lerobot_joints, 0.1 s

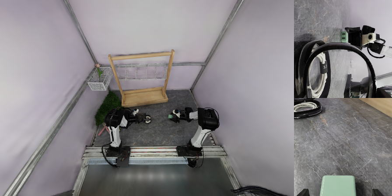R joints -10 111 42 -2 -65 -68, 330 -210 26, 31 86 -41, 94 -34 -1, 69. L joints -10 117 28 64 66 -60, 298 94 57, 21 -96 -17, -5 -18 98, 71. Camera -103 50 884, 63 1 -78, -1 -100 -1
{"right_j1.pos": -9.8, "right_j2.pos": 110.9, "right_j3.pos": 41.9, "right_j4.pos": -1.6, "right_j5.pos": -64.8, "right_j6.pos": -68.1, "right_grip.pos": 77, "left_j1.pos": -10.4, "left_j2.pos": 117.2, "left_j3.pos": 27.6, "left_j4.pos": 64.1, "left_j5.pos": 66.0, "left_j6.pos": -59.8, "left_grip.pos": 78}

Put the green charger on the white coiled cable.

{"right_j1.pos": -9.4, "right_j2.pos": 110.9, "right_j3.pos": 40.9, "right_j4.pos": -0.2, "right_j5.pos": -63.1, "right_j6.pos": -67.4, "right_grip.pos": 76, "left_j1.pos": -10.4, "left_j2.pos": 117.2, "left_j3.pos": 27.6, "left_j4.pos": 64.1, "left_j5.pos": 66.0, "left_j6.pos": -59.8, "left_grip.pos": 71}
